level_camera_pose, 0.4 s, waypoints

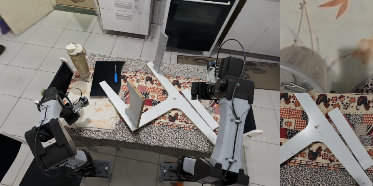R 282 582 358, 1 88 48, 100 0 -2, 92. L -321 832 346, 17 96 22, 69 5 -72, 6. Camera 891, 2 86 51, 100 -2 0
R571646339501588548600500498092 L420708337517596522569505428006

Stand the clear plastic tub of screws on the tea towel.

R571645339501588548600500498092 L420708336517596522569504428038
